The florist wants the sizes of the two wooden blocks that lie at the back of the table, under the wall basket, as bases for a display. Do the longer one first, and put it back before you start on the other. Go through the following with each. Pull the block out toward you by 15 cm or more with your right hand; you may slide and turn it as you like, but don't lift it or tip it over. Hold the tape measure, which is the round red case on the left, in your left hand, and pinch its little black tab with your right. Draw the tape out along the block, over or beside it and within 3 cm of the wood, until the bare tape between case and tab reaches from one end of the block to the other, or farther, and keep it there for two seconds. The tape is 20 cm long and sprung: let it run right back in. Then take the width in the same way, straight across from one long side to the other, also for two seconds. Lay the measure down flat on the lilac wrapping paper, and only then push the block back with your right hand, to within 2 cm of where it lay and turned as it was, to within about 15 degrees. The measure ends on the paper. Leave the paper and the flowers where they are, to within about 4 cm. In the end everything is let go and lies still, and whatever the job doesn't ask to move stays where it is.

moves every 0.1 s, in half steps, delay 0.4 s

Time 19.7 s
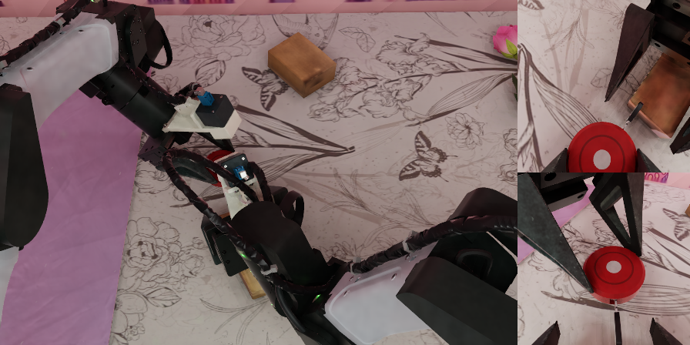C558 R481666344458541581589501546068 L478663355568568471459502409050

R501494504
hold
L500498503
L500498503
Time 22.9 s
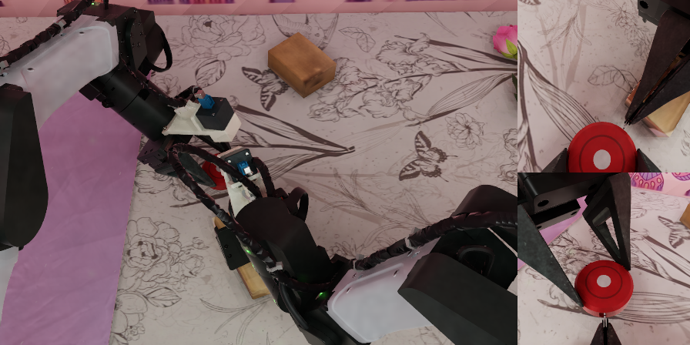C558 R482665346458538582589501546002 L477664354567568471459501409050

R564492381
R562500385
R548500409
R539500429
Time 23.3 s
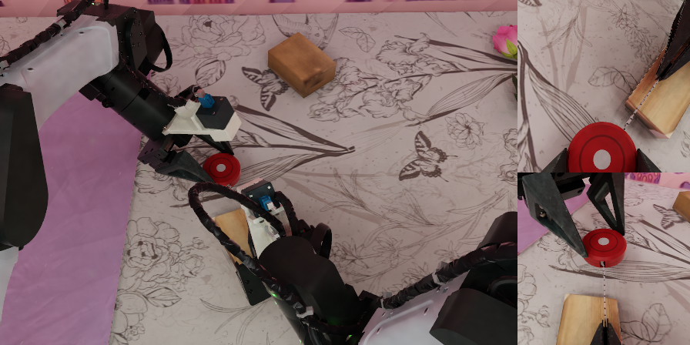C558 R489665332457539581588501547003 L478663354567568470460500408050

R523496459
R513494478
R505494490
R503494495
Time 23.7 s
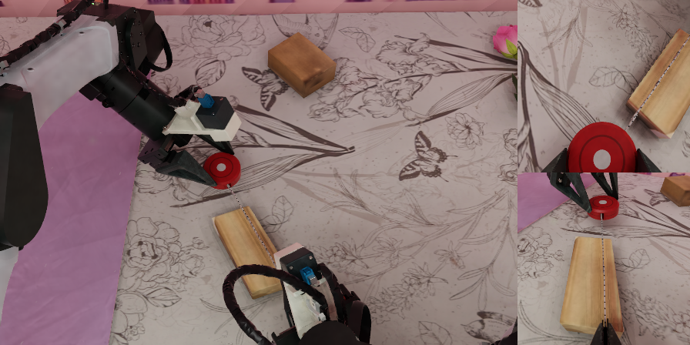C558 R498665316457539582589500546003 L478663354567568471459501409050

R503494495
R503494495
R503494495
R503494497
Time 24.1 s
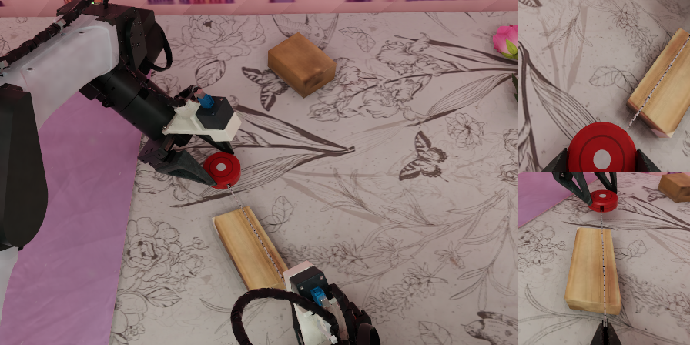C558 R500666311457538582589500546003 L478663355567568471459501409050

R502496499
hold
hold
hold
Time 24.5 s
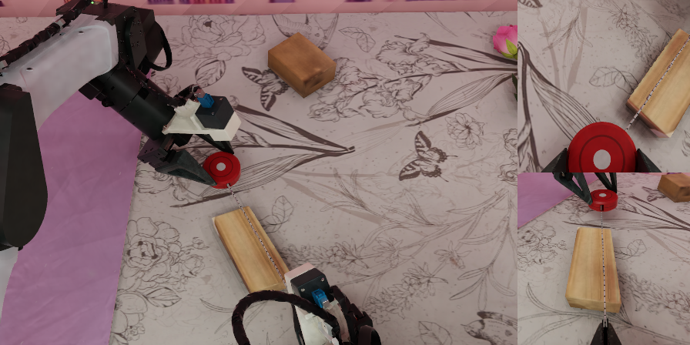C558 R501665310457538582589500546003 L478663354567568471459501409050

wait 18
R501500502500502500540
R501500502500502500540
R498500501499500498536
R496500498499498498512 L500502494
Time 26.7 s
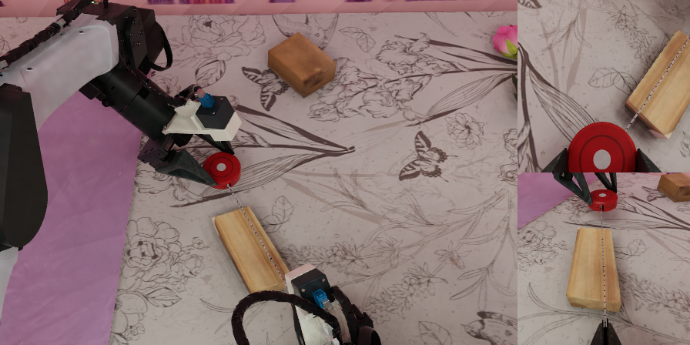C558 R501665310458538582589500546002 L478663354567568471459501409050

R496502498499496498506 L500500494
R496504498 L499500493
R496504498 L498500494
R496504498 L498502494
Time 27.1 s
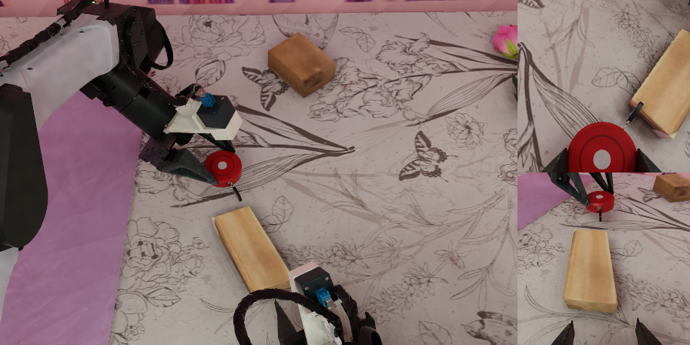C558 R501665310459538583590501544049 L478663355568568472459502409050

R498496501499490498500 L492494491497494500490
R501486504500484497500 L487488488497488500490
R505470509500464497500 L473474478497468500490
R513462515502448496500 L462452480503448497490
R512472516503426495500 L453448480510428496490
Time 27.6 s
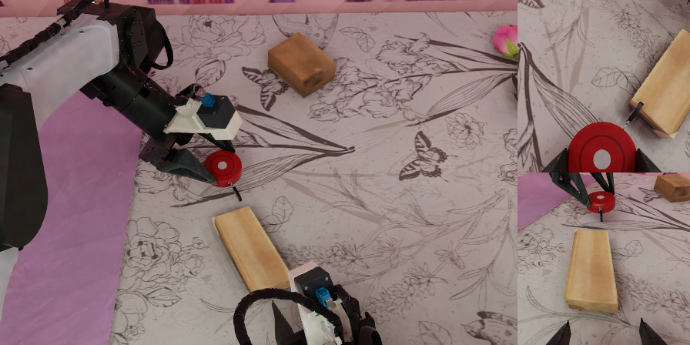C558 R501664310458538582589501545052 L478663355567568472460502409050

R498488510505408493500 L455454491515414495490
R482504500503392492500 L465472493516408494490
R468506488505382493500 L472484498516404494490
R453500488504378499500 L477490498517400498490
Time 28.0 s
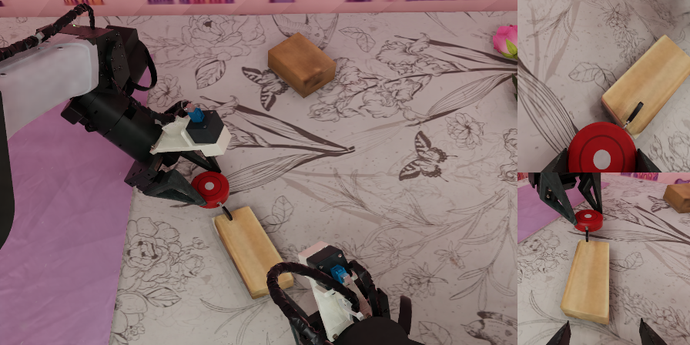C558 R503660313450538578585503553052 L474664347568568474470494405050

R450502485503376500500 L479484500518398500490
R452510481500378500500 L489478499520396501490
R458516476496380498500 L493474495520392499490
R462520472490384498500 L498474489520390499490
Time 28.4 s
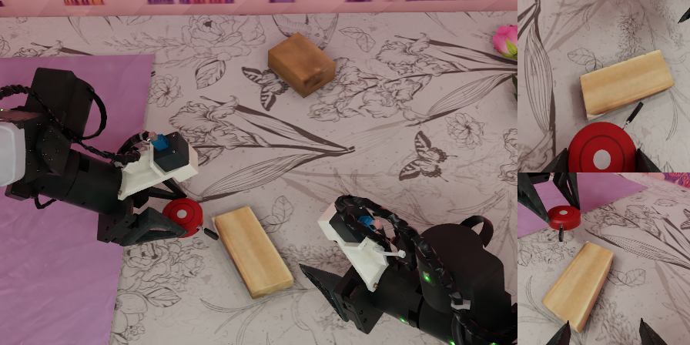C558 R507658323424539552556500583052 L466659334572569506516492402050

R470522468485390497500 L498474486519386497490
R478526459480404499500 L502478499519394494490
R482522458476414500500 L500484513519400494490
R477516449474432501500 L499498535519418494490
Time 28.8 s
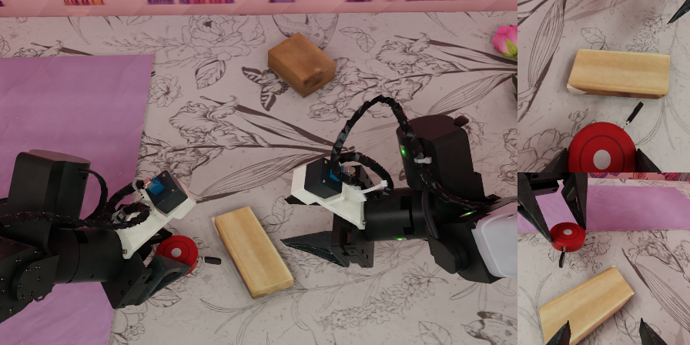C558 R499656331409539514513493599052 L466660323562572532551494414050

R472506434473450502500 L499504548520436493490
R466502418473466502500 L501496557522454492490
R461500406472482501500 L507482557525468489490
R461512430476490502500 L512466551525478486490
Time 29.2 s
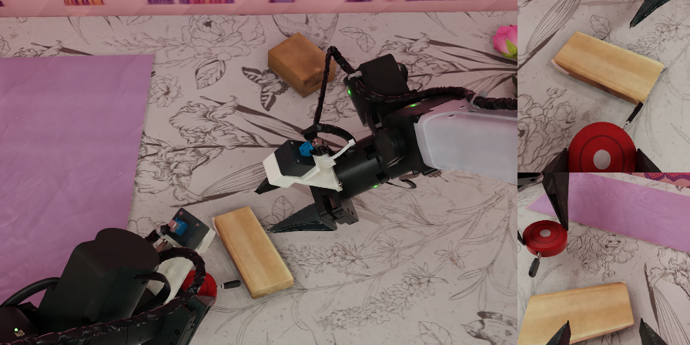C558 R492658336413544476469489594052 L472661312541574553581497441050

R467524449479498503500 L512462545525484486490
R477522470483502504500 L511460541525486489490
R482524476483502504500 L510462539523488490490
R490514482483502504500 L509466535522488492490
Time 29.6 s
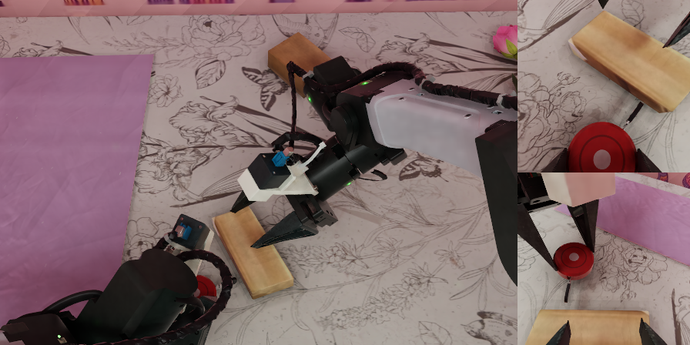C558 R485660329420544460452492587052 L471667313529576559590499456050

R494510481483500504500 L509466535520490493490
R499510477480498501500 L508470530518490493490
R503510476479498500500 L507474526515494495490
R503510473479498500500 L510478521513496494490
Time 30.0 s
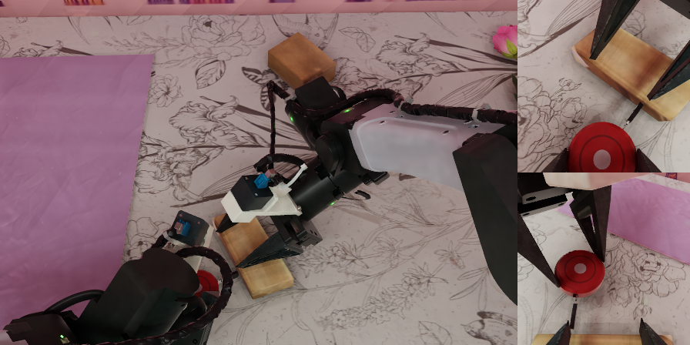C558 R481664326419543460452493587052 L472666315529574561591499458050

R503510473479498500500 L509484513509498495490
R505510475480498499500 L505492506
R504510480483500499500
R504508486489500499500
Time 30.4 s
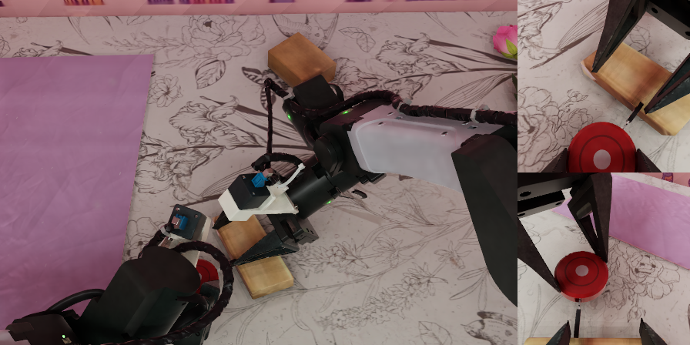C558 R480664327419543460453491588052 L472664317528570566592500462050

R503502495
L500504497
L499504498
L500502497
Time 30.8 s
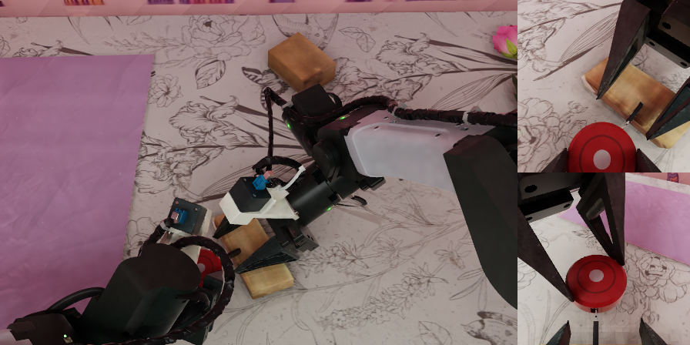C558 R481665324419539457452498588052 L473662319528567569593499462050

L500502497
hold
hold
hold
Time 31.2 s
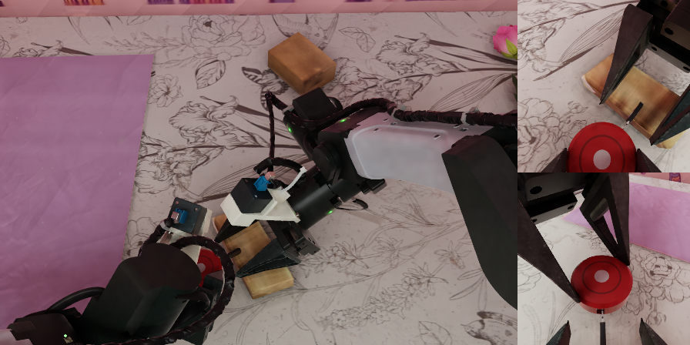C558 R481665323419538456452500588052 L473662319528567569593499462050

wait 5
R501498502
R503494500
R504492499
R504488499
R504488499
R503488497
R503488497
R502488499
R502488499
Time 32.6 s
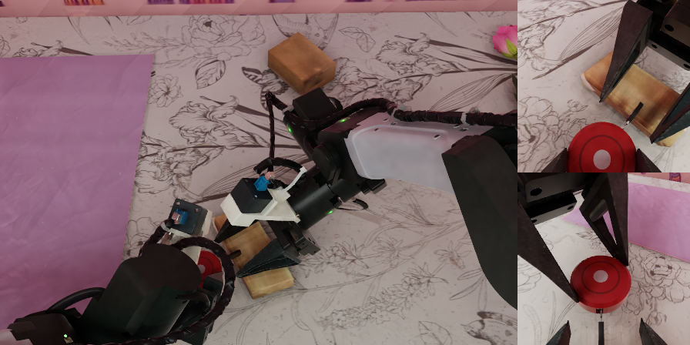C558 R481665323419538456452500588052 L473662319528567568593499462050

R502488499
R502488499
R502490499
R501488502
R501490502
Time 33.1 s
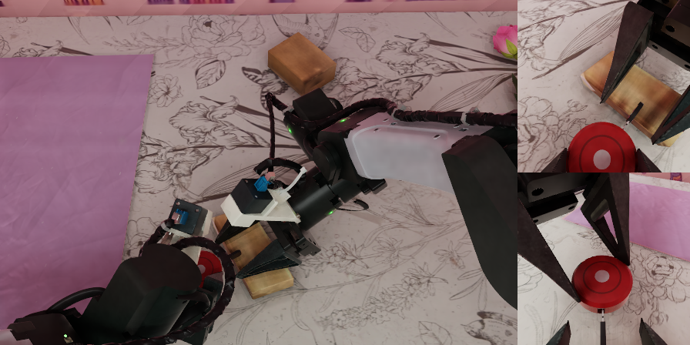C558 R481665323419538455452501588052 L473662319528567568593499462050

R501492502
R501496502
hold
hold
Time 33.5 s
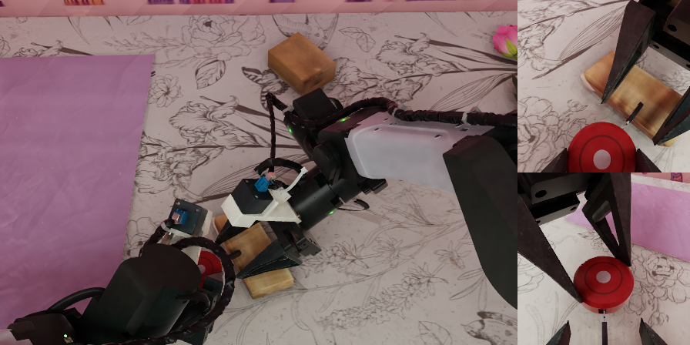C558 R481664322419538455452500587052 L473662319528567568593499462050

hold
R500502500500500500460
R500502500500500500460
R500502500500500500467
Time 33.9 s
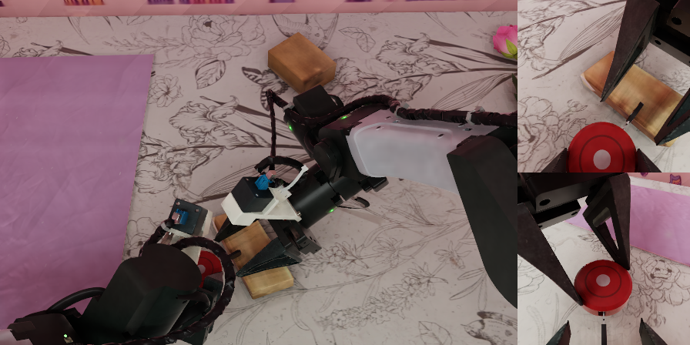C558 R481663323419538455451499587052 L473662319528567568593499462050

R500502500500500500487
hold
hold
hold
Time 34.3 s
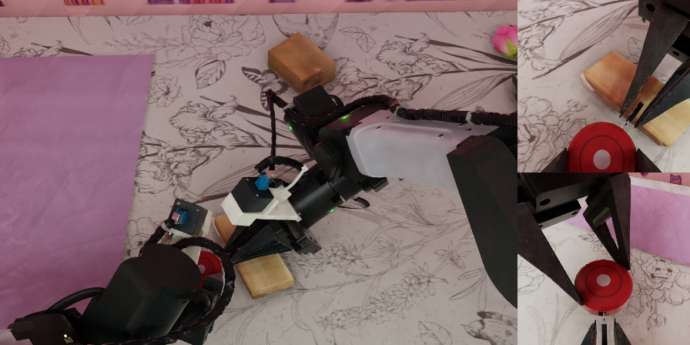C558 R481663322419538455451499587008 L473662319528567568593499462050

R511496506
R519490513
R546486526
R568480539502500499499
R582492549 L496502501
R587508549 L489510496
R570518538 L488516492495498504490
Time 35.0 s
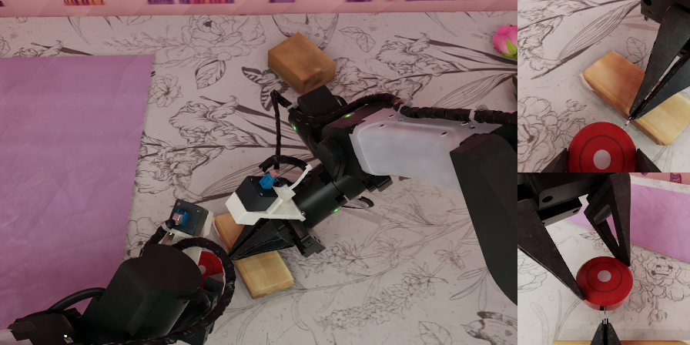C558 R483663323419539456452500588002 L473662319529567568592499462050

R553520525 L489516491494498502490
R529516512 L492514491
R514514507 L493512492
R504512502 L492510494
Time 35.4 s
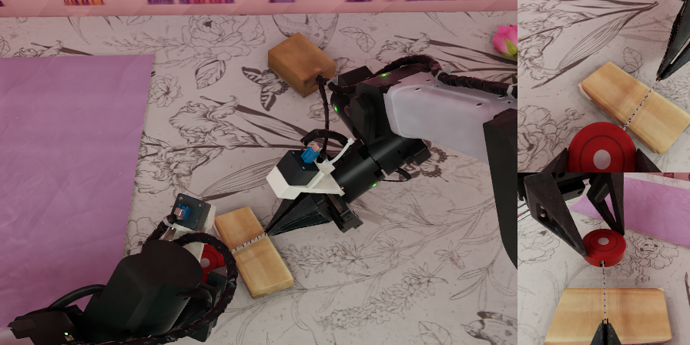C558 R495661330419541457452499588002 L474660320530565570592499461050

R500512503 L493510495
R500510503 L495508497
R498510504 L495506497
R498508504 L496504498
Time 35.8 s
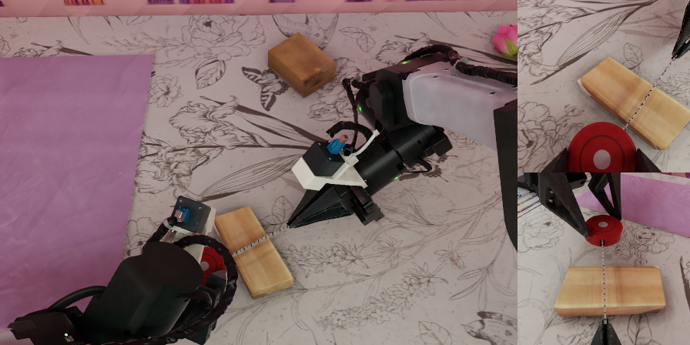C558 R500662333419540457452500588002 L474661319530566569592499461050

R500504503
hold
hold
hold
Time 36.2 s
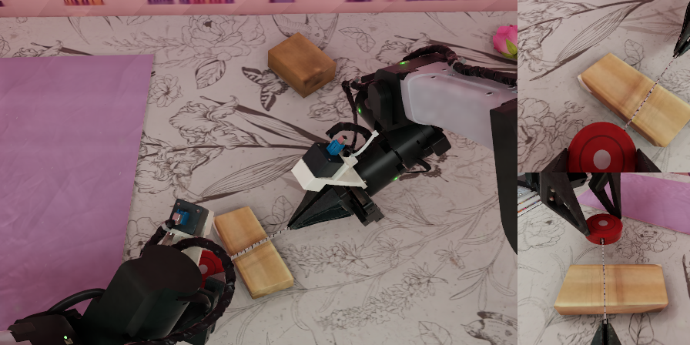C558 R501663332420540456452500588002 L473662318529567568592498462050

hold
hold
hold
hold
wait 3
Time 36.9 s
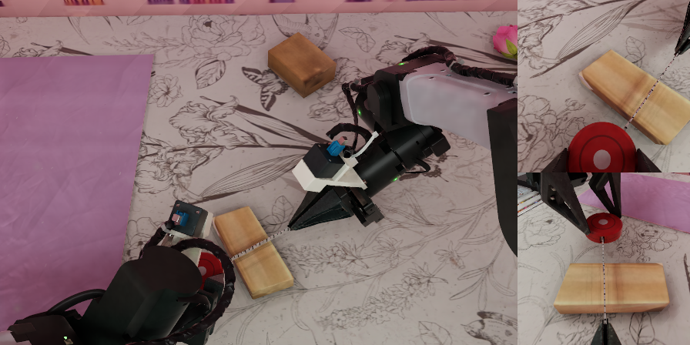C558 R501663333420539455451500587002 L473662318529567568592499462050

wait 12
R498500501500502500540
R498500501500502500540
R502502499499502498536
R505502493495500494512 L504496505
R505504490493500492506 L504494505
R505502490493500492500 L505494503
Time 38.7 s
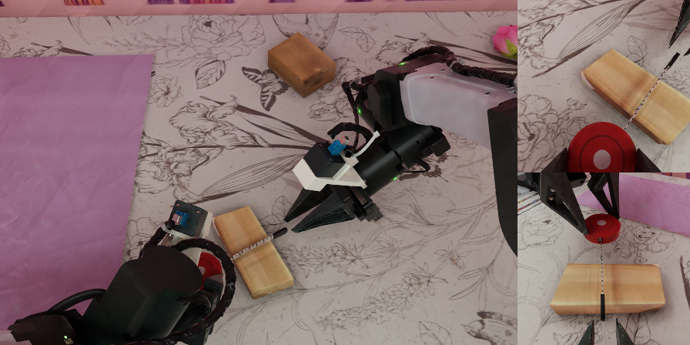C558 R500663333419538456452497588028 L473663318528568568593500462050

R505504490493500492500 L505494503
R505502490495500494500 L505494503
R505496490496502495500 L491494508
R505486490 L478496514
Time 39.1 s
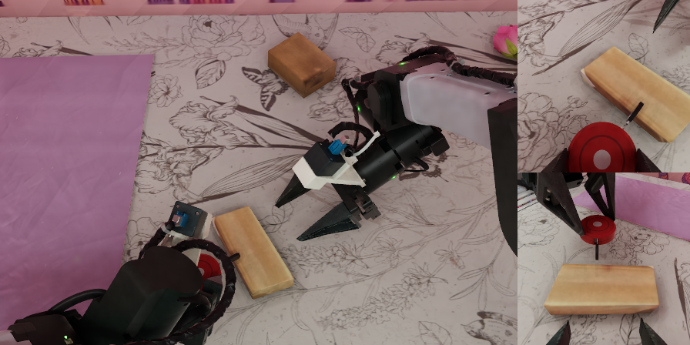C558 R500663334418538457452496588052 L472663318528568568593500462050

R499468490503516495500 L439496524
R495448494509528495500 L409498529
R486450493513550491500 L373500533503508503490
R475462508521566490500 L364502535501514504490
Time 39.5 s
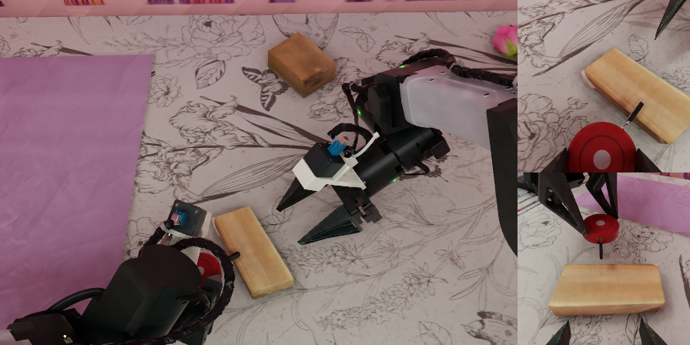C558 R500664333418538456453500588052 L472663319528568568593499463050

R466482516521582487500 L368506534501520504490
R458490528521592487500 L380508529501526504490
R460486530519604489529 L416516519500530503490
R462470535521614490529 L445516519501530502490
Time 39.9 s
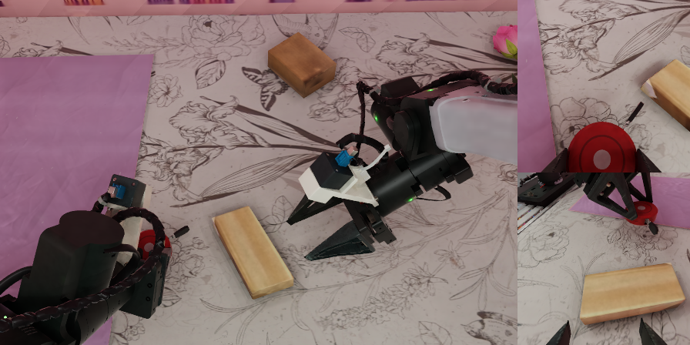C558 R503659325415542467467507594052 L453662327523567571596498471050

R461452547523618493516 L486512515506530500490
R464442560523620499500 L506512513509526498490
R474444559520620501500 L515516508509520498490
R485452547514620501500 L514520507509514498490
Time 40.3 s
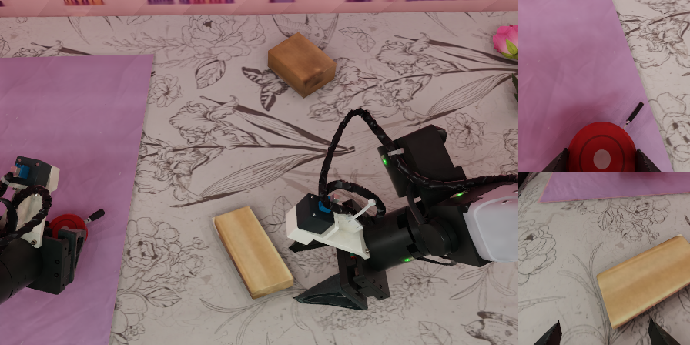C558 R501664315417556495501511599073 L427665333519570569597499474050

R493454541513614502500 L514516504509510498490
R500454537511608504500 L511516498507508499490
R503450543512588508500 L510512494504506499490
R498448544515570511500 L512508492503506497490
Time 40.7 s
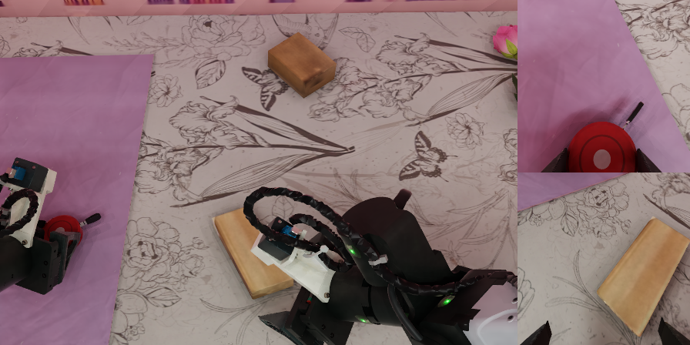C558 R496663312432565533547504588081 L426668335525570567594499466050

R500458540515548511500 L511506491502506499490
R496466535513532509500 L511508488500506497490
R486466530515518511500 L512510487499506498490
R477462528516512513500 L511510485497506497490
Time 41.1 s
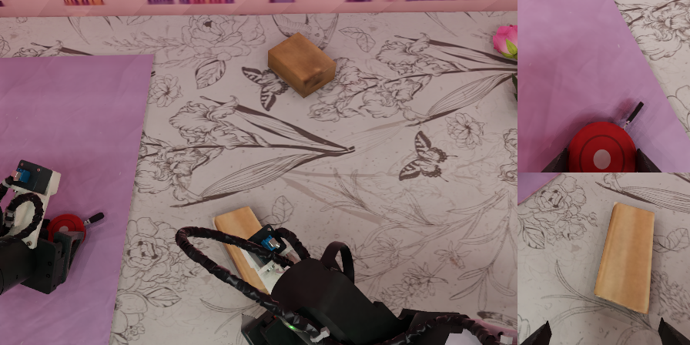C558 R495662310455570556578500563081 L426670336525568569594501465050

R473460526515508514500 L511508488497506497490
R470460526515506514500 L508504493
R473464524515504514500 L505502496
R480472517512502511500 L503502497
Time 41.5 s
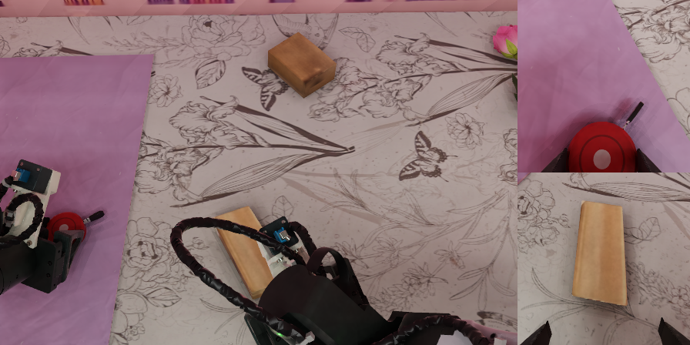C558 R499662312465571561586499551081 L426670336526567569593501464050

R485482510508502509500
R490488506505500506500
R493492504
R496496501
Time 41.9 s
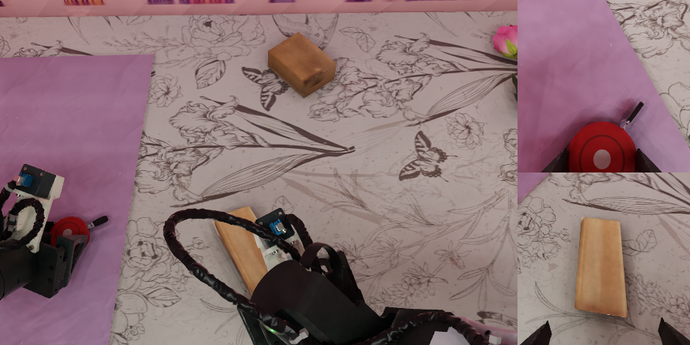C558 R497660314465567565588499548081 L427671335528567568593500462050

hold
hold
hold
hold
